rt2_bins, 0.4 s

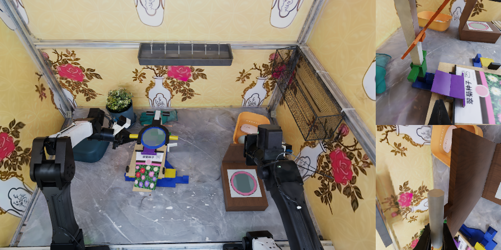R 307 -296 281, 80 0 -60, -60 0 -80, 14. L 438 151 134, 9 -92 -37, -99 -11 3, 0. Camera -133 -62 902, 64 -2 -76, -2 -100 1

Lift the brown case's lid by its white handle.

0 163 129 127 128 110 127 234 128 128 128 128 128 128 255
